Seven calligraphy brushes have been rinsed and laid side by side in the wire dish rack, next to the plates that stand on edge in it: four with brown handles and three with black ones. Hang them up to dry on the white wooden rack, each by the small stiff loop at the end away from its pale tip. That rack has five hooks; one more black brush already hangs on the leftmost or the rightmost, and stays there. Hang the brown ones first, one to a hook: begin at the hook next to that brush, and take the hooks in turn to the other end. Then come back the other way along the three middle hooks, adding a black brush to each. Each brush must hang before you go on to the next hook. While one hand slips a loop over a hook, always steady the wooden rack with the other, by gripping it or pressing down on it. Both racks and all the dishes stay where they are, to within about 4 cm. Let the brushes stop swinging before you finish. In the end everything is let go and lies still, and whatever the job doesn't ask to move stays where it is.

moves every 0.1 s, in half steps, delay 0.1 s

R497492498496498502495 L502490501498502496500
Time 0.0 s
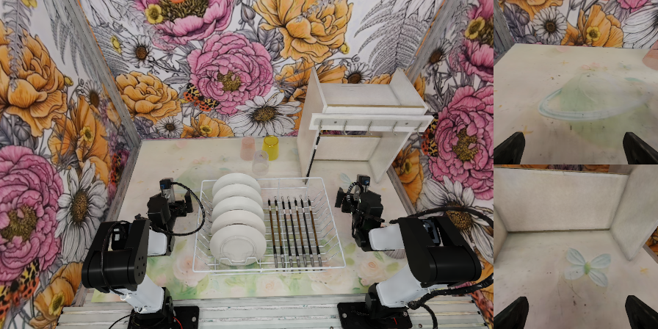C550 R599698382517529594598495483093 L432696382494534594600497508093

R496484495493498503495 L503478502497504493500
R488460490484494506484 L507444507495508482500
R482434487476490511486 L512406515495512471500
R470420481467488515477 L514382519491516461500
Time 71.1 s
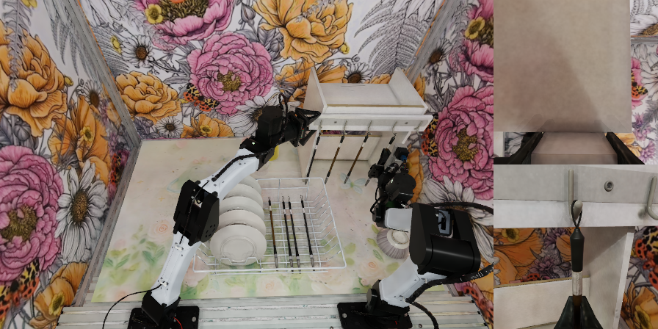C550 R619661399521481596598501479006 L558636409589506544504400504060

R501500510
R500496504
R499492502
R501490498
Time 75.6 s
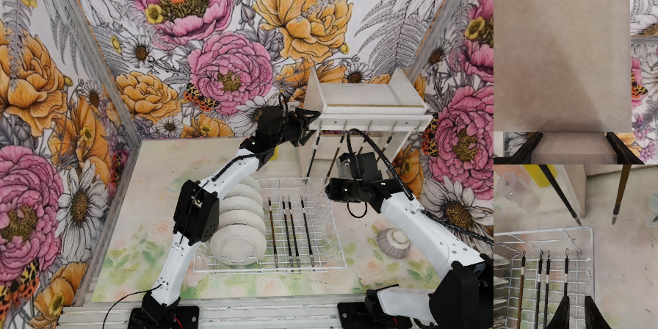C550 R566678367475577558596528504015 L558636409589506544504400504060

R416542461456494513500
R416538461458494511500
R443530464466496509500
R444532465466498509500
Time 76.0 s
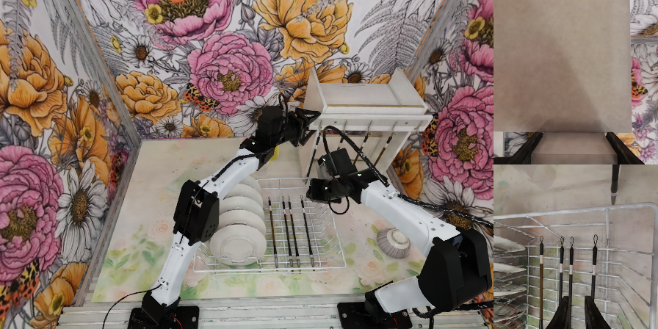C550 R551683365468584544594533505015 L558636409589506544504400504060

R438534463464496508500
R425540465462494507500
R422552463465492506500
R435558464470496502500
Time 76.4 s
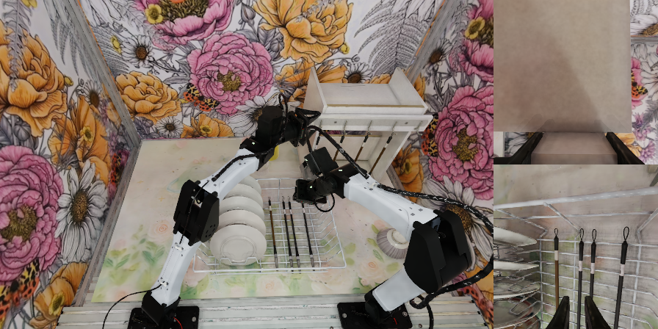C550 R540688364464587533593537504015 L558636409589506544504400504060

R451552469476498501500
R457542478481500500500
R465534485486500500500
R471530486487500501500
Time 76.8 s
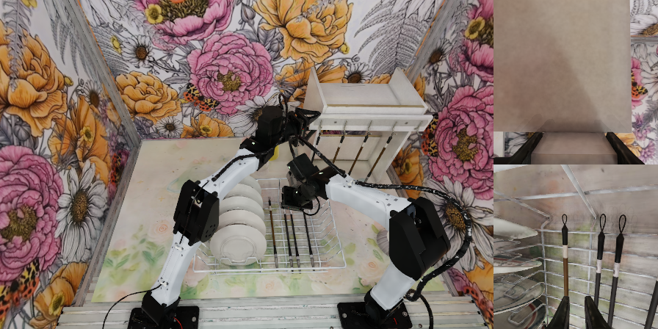C550 R532696362464590524593536504015 L558636409589506544504400504060

R478530486488500500500
R484526485491500499500
R489518484491500499500
R494516484491500499500
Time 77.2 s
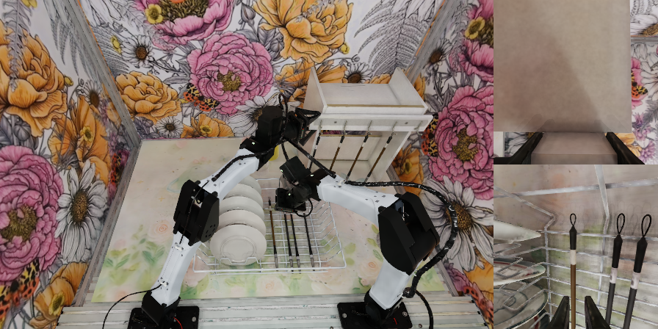C550 R527700362464590523593537504015 L558636409590506544504400504060

R495520485489500498500
R495522485490500496500
R494522484490500496500
R495518482490500496500
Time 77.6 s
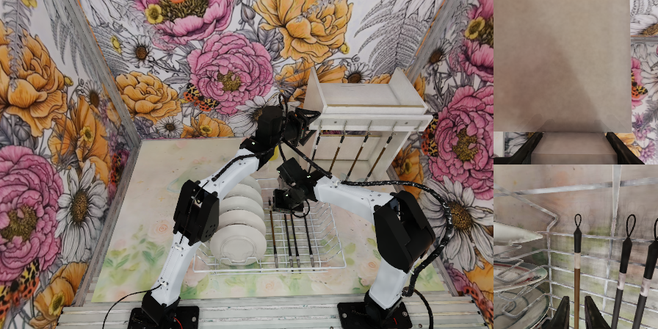C550 R525701362463590522593537504015 L558636409590506544504400504060

R501514484490500496500
R505512484490502496500
R507510485490502496500
R508510484490502496500
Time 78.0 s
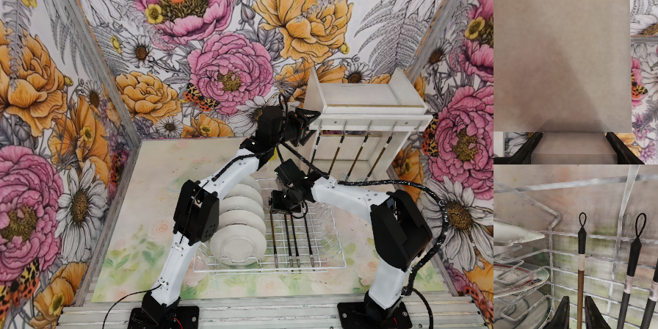C550 R524702362463590522593537505015 L558636409590506544504400504060

R506510483490500496500
R508510484490500496500
R508510484490500496500
R508508484492500497500
R506504487494500498500
R504502490
R502502494
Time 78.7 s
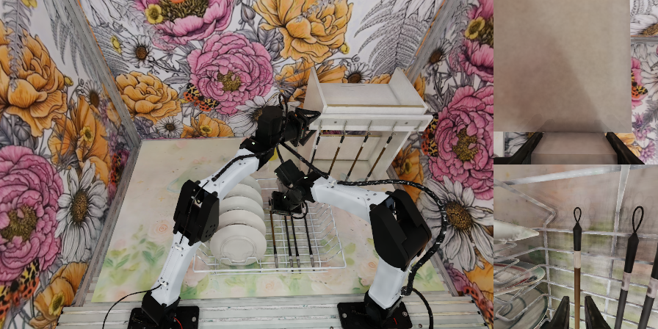C550 R525703361465591520593535503015 L558636409590506544504400504060

R500500496
hold
hold
hold
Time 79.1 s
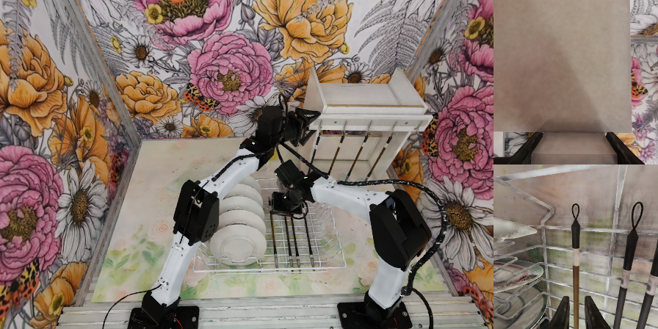C550 R525703360465592519594535503015 L558636409590506544504400504060

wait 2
R497508501
R496514500
R493524500
R488532500
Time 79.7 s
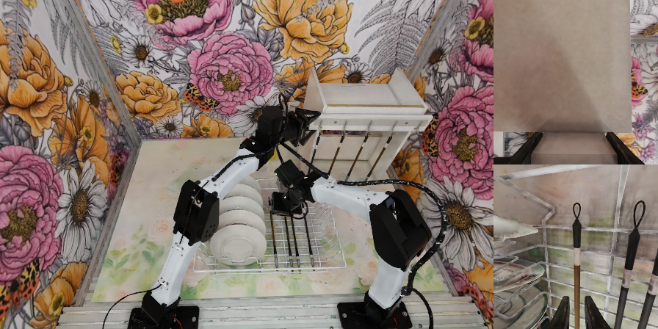C550 R525703360464591519593536503015 L558636409590506544504400504060

R488536500
R490534501
R492530502
R492528502
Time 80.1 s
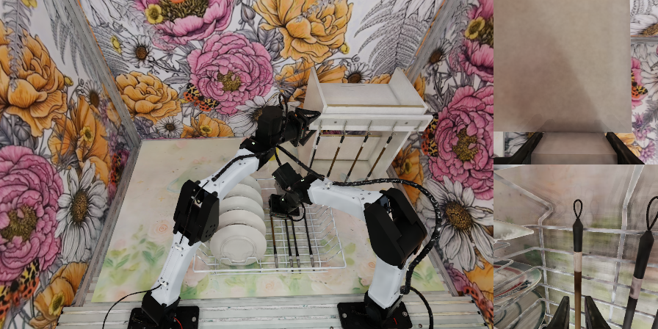C550 R523707360464592518593536503015 L558636409590506544504400504060

R492528502
R492526502
R494522501
R497518501
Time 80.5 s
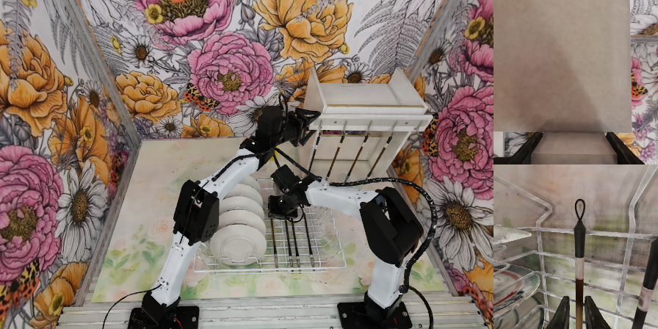C550 R522709360464591518593536503015 L558636409590506544504400504060

R500514500
R502514501
R501514498
R501512498
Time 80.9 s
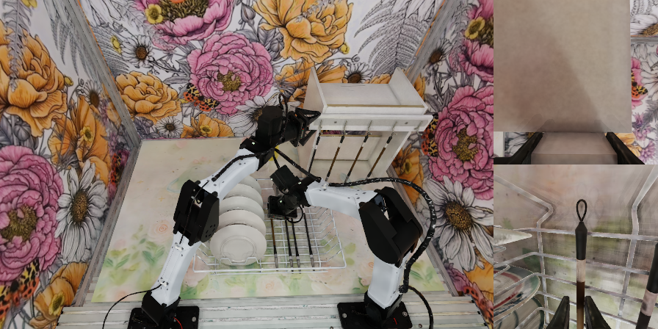C550 R522710360464591518593537503015 L558636409590506544504400504060

R502508501
R501504503
hold
hold
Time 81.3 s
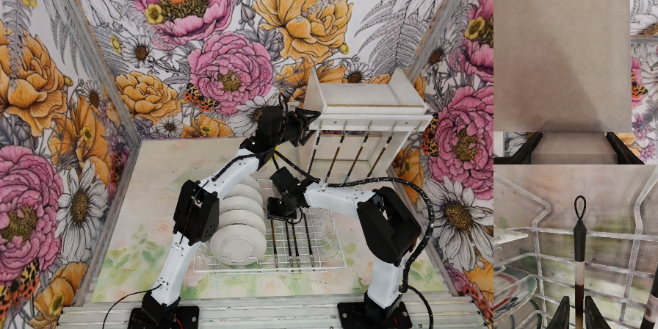C550 R521711360464591518593536503015 L558636409590506544504400504060

hold
hold
R502500501500502500484
R502500501500502500484
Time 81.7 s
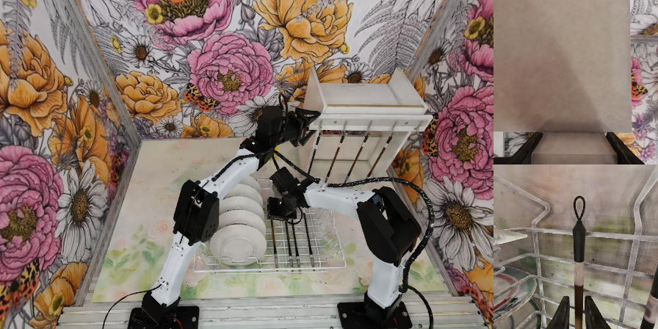C550 R522711360464591519593536503011 L558636409590506544504400504060

R500500500500502500495
R500500500500500500495
R500500500500500500495
R506486499
R510474499
R520454498
R525432497
R545400500504502500495
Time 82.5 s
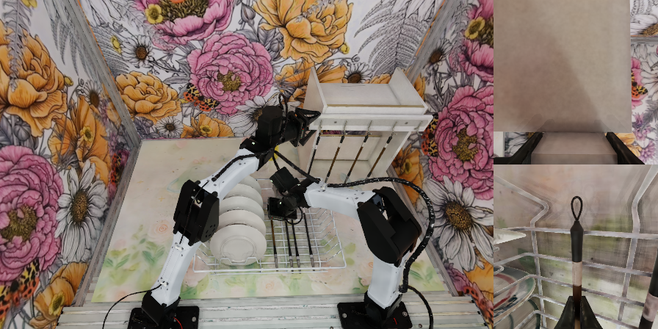C550 R522711359465592518594535502006 L558636409590506544504400504060

R557374507510502504495
R571354514515504507495
R580350515516504508495
R592358508519504503495
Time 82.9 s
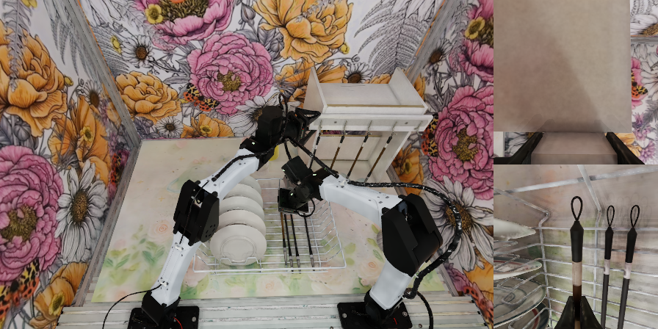C550 R531696361465591523593536499006 L558636409590506544504400504060

R598368503522504499495
R610384498527502491495
R622392501534504484495
R615408502536502480495
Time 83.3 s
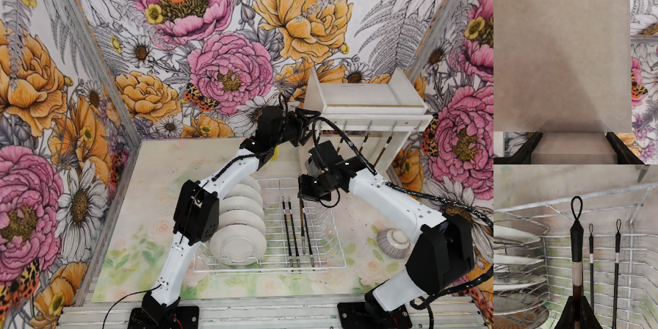C550 R546679363467588534593536498006 L558636409590506544504400504060

R603422501534502479495
R593436502531500477495
R568458498521500482495
R569464499521500482495
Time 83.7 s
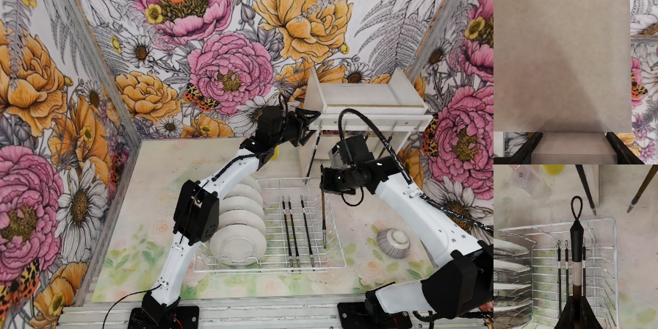C550 R562668365475583550596529500006 L558636409590506544504400504060

R575462500525500483495
R589454504532502483495
R565454506529500488495
R563456516535496489495
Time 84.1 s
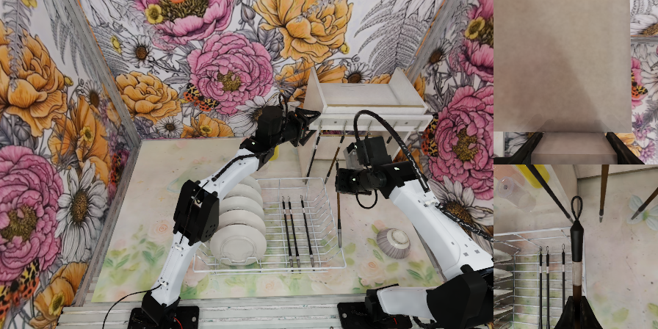C550 R573665365483580557598522499006 L558636409590506544504400504060

R567464526541494491495
R568468524542496493495
R566460530550492496495
R564454541559488497495
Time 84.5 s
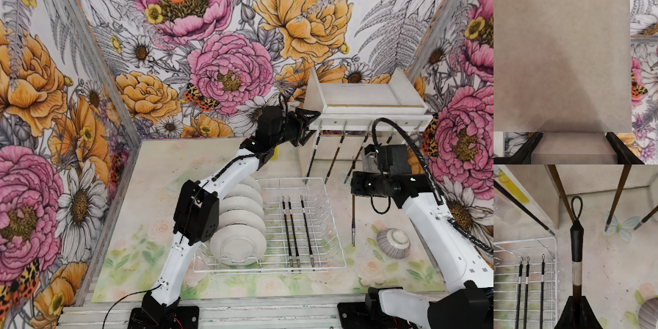C550 R585666366489574567599517498006 L558636409590506544504400504060

R550454536552488497495
R551452539555486495495
R553444543563484495495
R548446537555486495495
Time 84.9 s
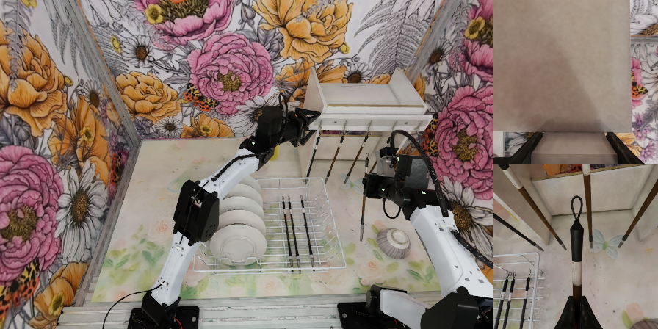C550 R596667370489561578598517500006 L558636409590506544504400504060

R552442538559486492495
R553434543565482491495
R547442534557486491495
R551442535559486490495
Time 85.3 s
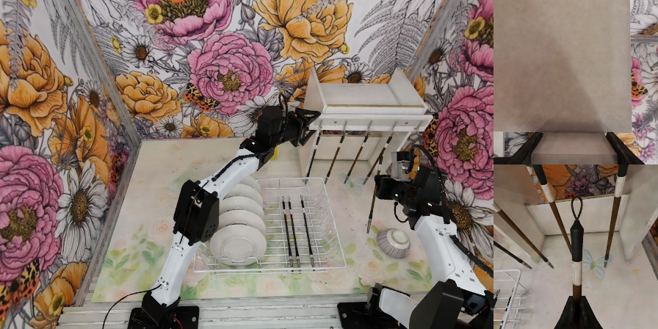C550 R608668374489545589598518503006 L558636409590506544504400504060

R555438537561484489495
R549442531555486488495
R555442530558488487495
R556434531563486486495
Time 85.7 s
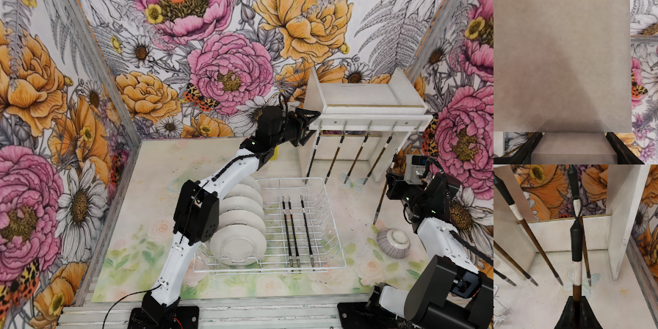C550 R618668378488528595598517507006 L558636409590506544504400504060

R551436525555488488495
R553436521556490486495
R545428519557490484495
R550434515556492486495
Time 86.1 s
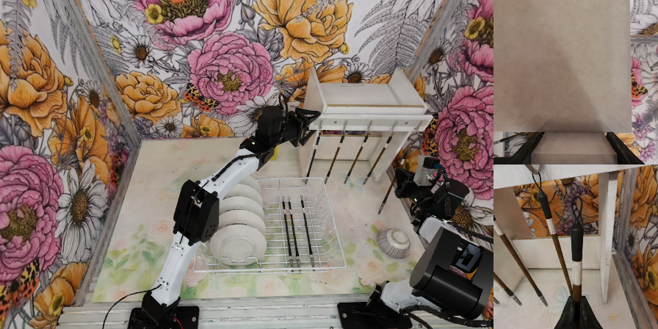C550 R628668383487509599598514512006 L558636409590506544504400504060

R541442514549492486495
R530438512545494486495
R520434513538494484495
R521432511536496485495
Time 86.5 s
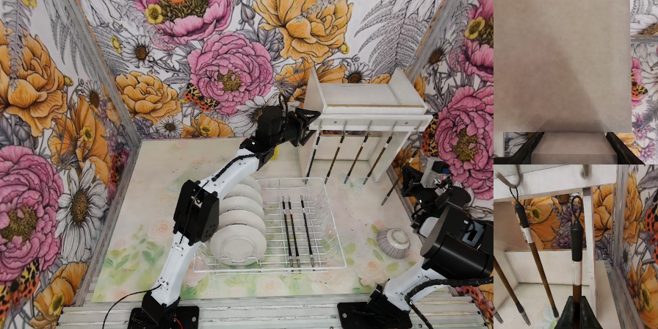C550 R635668387486494599598512515006 L558636409590506544504400504060

R521434508531498484495
R515446510525498487495
R510454511519498488495
R506458516515500491495
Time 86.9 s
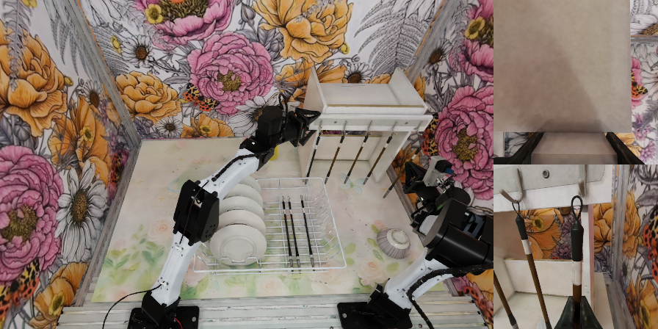C550 R636665389484485598598509517006 L558636409590506544504400504060

R504462517513500491495
R506466513511500490495
R505468510510500492495
R507468507510502492495
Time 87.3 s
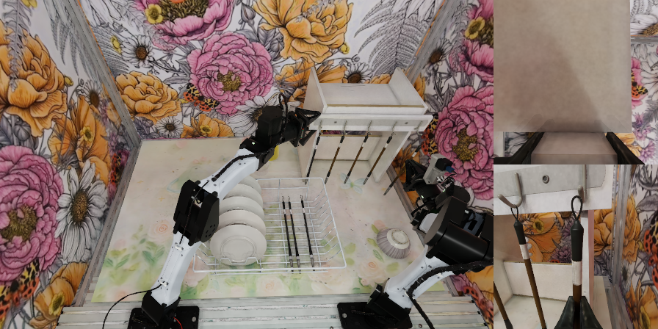C550 R637664391484483597598507518006 L558636409590506544504400504060

R506470506510502492495
R507470504510502492495
R506470506510502492495
R505474503509502494495
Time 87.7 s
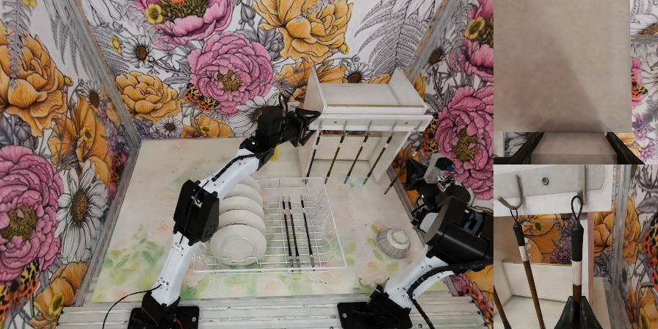C550 R637663391483482597598506518006 L558636409590506544504400504060

R503482502505502496495
R502492501
R502496501
hold
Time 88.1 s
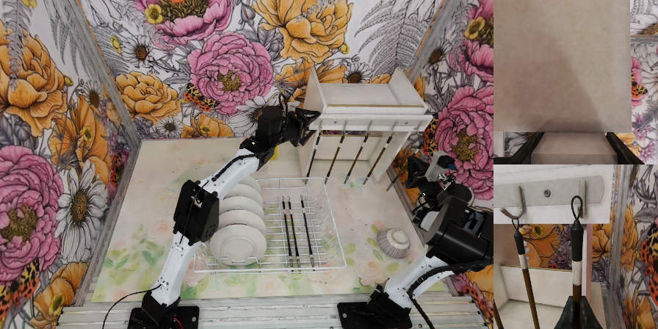C550 R638661392484480597598504517006 L558636409590506544504400504060

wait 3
R500498504
R498498511
R500500512
R500504514
R502510515
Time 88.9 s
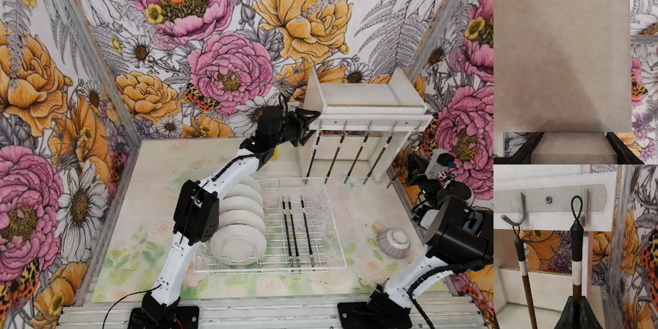C550 R637659393483479596598502518006 L558636409590506544504400504060

R503514514
R504518509
R504520505
R504518505
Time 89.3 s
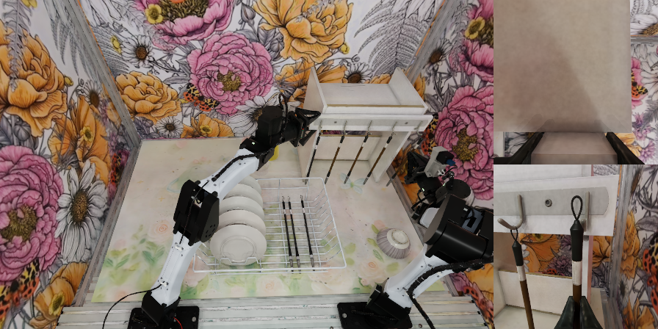C550 R637658394483478596598502518006 L558636409590506544504400504060

R504518505
R502516504
R502508501
hold
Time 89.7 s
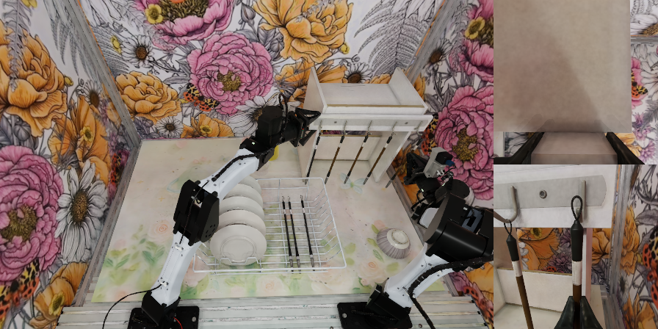C550 R637660395484480597598503517006 L558636409590506544504400504060

hold
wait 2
R500498504
R497498508
R498498511
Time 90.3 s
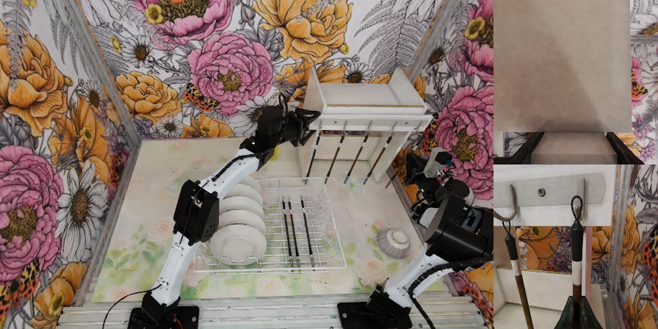C550 R637660395484480597598503517006 L558636409590506544504400504060

R500502512
R502504511
R502506511
R501508513
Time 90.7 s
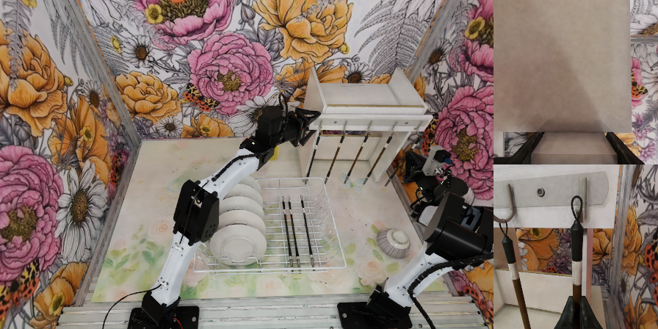C550 R637660397483480597598503517006 L558636409590506544504400504060

R501512513
R501512513
R501508513
R502500508
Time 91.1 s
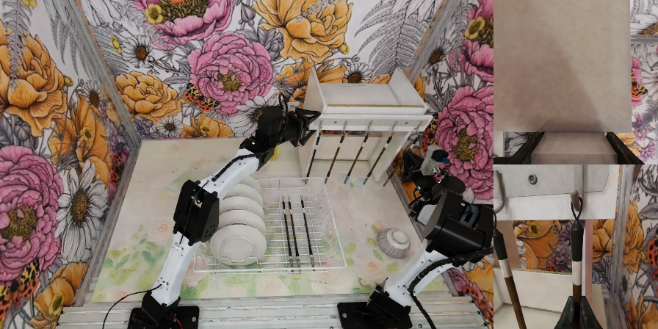C550 R637663399484481597598504517006 L558636409590506544504400504060

R501498506
R502496501
R500496500
R500496500
R500496500
R500496500
R498494499
R498494499
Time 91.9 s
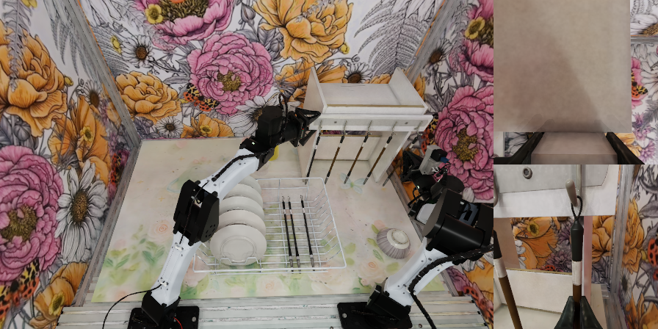C550 R638663400484481597598504517006 L558636409590506544504400504060

R498494499
hold
hold
hold
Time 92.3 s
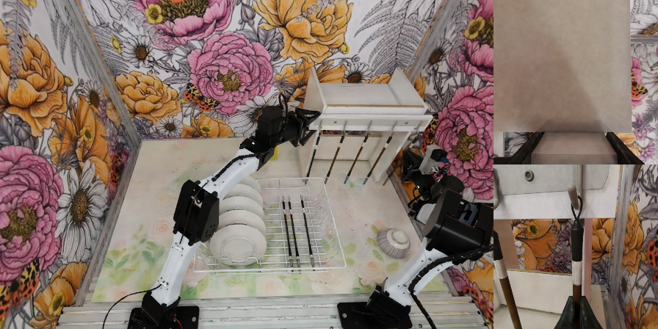C550 R638663400484481597598504517006 L558636409590506544504400504060

hold
R500500500500500500514
R500500500500500500511
R500500500500500500508
hold
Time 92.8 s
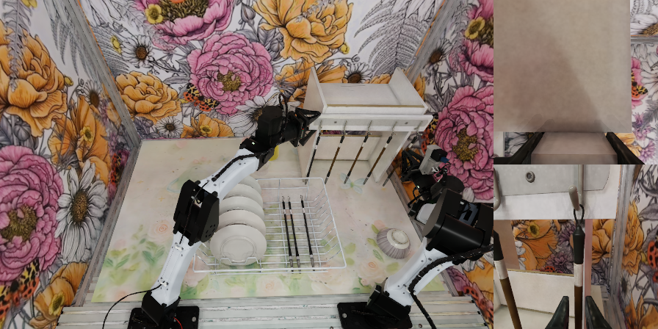C550 R637663400484480597598503517016 L558636409590506544504400504060

hold
hold
R503500488
R503500476
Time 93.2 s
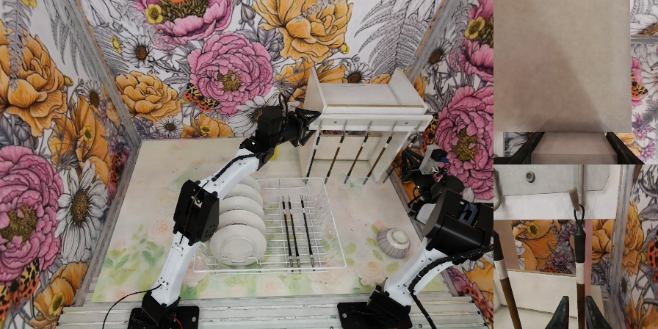C550 R638663400484480597598503517016 L558636409590506544504400504060

R487504456491500499500
R467510436482500498500
R442512435469502497500
R426516444460502496500
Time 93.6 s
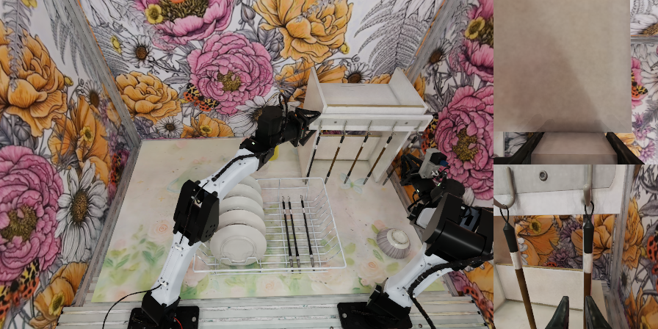C550 R635662394485484598599503516016 L558636409590506544504400504060

R440532464462502500500
R438560470453504503500
R438582468444508507500
R445576468448508507500
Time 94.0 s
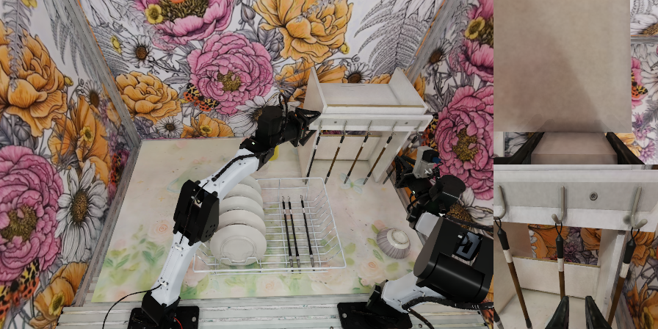C550 R624659389485496599599500515016 L558636409590506544504400504060

R440564460448508503500
R440570457446508504500
R448570462450508504500
R443560459450508501500
